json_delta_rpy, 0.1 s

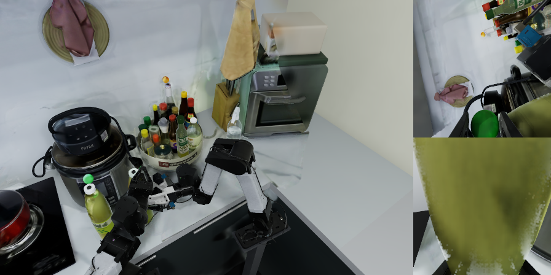R 248 119 116, 18 98 -10, 98 -18 -1, 55. L 225 103 288, 92 -40 7, 20 29 -94, 36. Camera -370 167 973, 65 -32 -68, -44 -90 0

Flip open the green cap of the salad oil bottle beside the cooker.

{"right": {"position": {"x": -0.3, "y": 0.3, "z": 0.5}, "grip": 0.15}, "left": {"position": {"x": -1.2, "y": -0.9, "z": 0.9}, "rotation": {"roll": 0.2, "pitch": -0.1, "yaw": 0.0}, "grip": 0.45}}
